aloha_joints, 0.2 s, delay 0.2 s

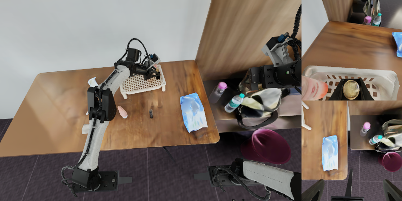R joints -12 76 98 -84 -6 -11, 272 -352 321, 48 1 -88, 0 -100 -1, 94. L joints -19 156 142 -35 48 40, 559 -16 93, 16 -84 -51, -98 -20 1, 22. Camera 0 1 700, 51 5 -86, -4 -100 -8
[-0.337, 2.724, 2.474, -0.618, 0.838, 0.706, 0.23, -0.215, 1.329, 1.709, -1.465, -0.108, -0.186, 1.00]

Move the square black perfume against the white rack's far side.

[-0.335, 2.695, 2.465, -0.624, 0.848, 0.714, 0.15, -0.215, 1.329, 1.709, -1.465, -0.108, -0.186, 1.00]
